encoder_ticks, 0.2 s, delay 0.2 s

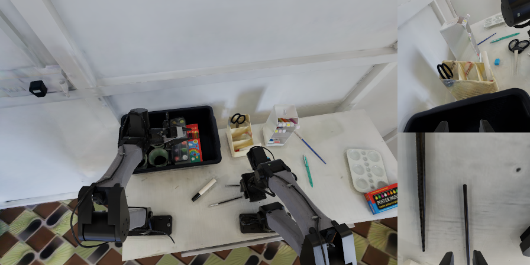R joints 13 56 30 -62 -14 92, 106 -155 47, -6 24 -97, -98 -21 0, 19. L joints -3 77 45 -8 73 63, 287 57 214, 17 -96 -21, -92 -8 -39, 29. Camera -89 15 900, 49 0 -87, -2 -100 -2
2200,2690,2387,1338,1888,3092,19,2010,2927,2564,1954,2874,2764,29

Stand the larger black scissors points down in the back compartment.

2023,2743,2496,1290,1913,3139,24,2010,2927,2564,1954,2874,2764,29
